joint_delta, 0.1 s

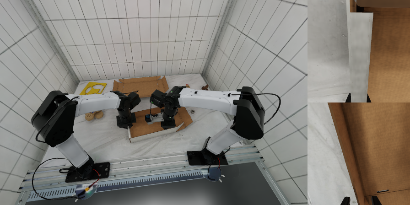R joints 55 84 62 -63 -2 -37, 165 -101 91, 2 9 -100, 100 -6 1, 24. L joints -43 97 63 -56 0 -52, 211 110 43, 0 1 -100, 15 -99 -1, 8. Camera -164 -1 675, 66 -7 -75, -11 -99 0

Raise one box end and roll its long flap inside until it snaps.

R474432471501544604501 L497508487520495496492
